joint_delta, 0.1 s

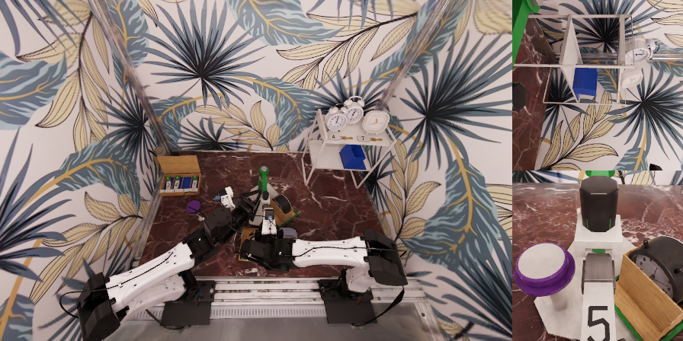R joints 79 94 62 -31 63 61, 215 4 167, 91 2 -42, 2 -100 0, 20. L joints -52 54 36 14 -12 -90, 248 44 296, 76 -65 -8, 6 -6 100, 56. Camera -94 68 887, 62 -3 -79, -1 -100 3

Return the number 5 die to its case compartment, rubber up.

R526505515436509557486 L502501498552484508501
